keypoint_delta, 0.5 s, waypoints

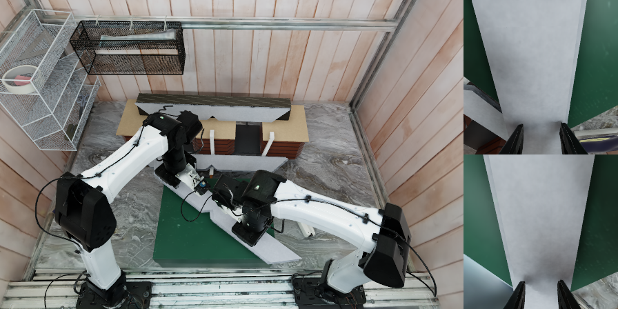R 63 742 250, 0 100 0, 62 0 78, 34. L -147 743 409, -1 100 -1, -62 -2 -78, 34. Camera 898, 1 83 56, 100 -1 0

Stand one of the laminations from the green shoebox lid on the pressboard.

R502507499493500501499500508 L503506502506502507500500500
